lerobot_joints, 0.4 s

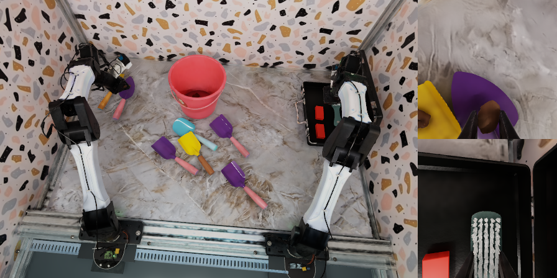R joints -13 144 130 -50 15 -19, 562 -492 69, 37 -35 -86, -6 -93 36, 23. L joints 15 148 131 -54 28 48, 573 383 48, 44 -37 -82, -61 -79 3, 19. Camera -90 -10 891, 46 2 -89, 8 -100 2
{"right_j1.pos": -13.2, "right_j2.pos": 144.1, "right_j3.pos": 130.3, "right_j4.pos": -50.0, "right_j5.pos": 15.2, "right_j6.pos": -19.0, "right_grip.pos": 25, "left_j1.pos": 14.6, "left_j2.pos": 148.1, "left_j3.pos": 131.2, "left_j4.pos": -53.8, "left_j5.pos": 27.6, "left_j6.pos": 47.9, "left_grip.pos": 20}

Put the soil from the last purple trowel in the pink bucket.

{"right_j1.pos": -14.1, "right_j2.pos": 146.3, "right_j3.pos": 126.2, "right_j4.pos": -45.6, "right_j5.pos": 15.0, "right_j6.pos": -20.6, "right_grip.pos": 41, "left_j1.pos": 14.5, "left_j2.pos": 146.6, "left_j3.pos": 131.0, "left_j4.pos": -54.3, "left_j5.pos": 27.1, "left_j6.pos": 48.1, "left_grip.pos": 16}
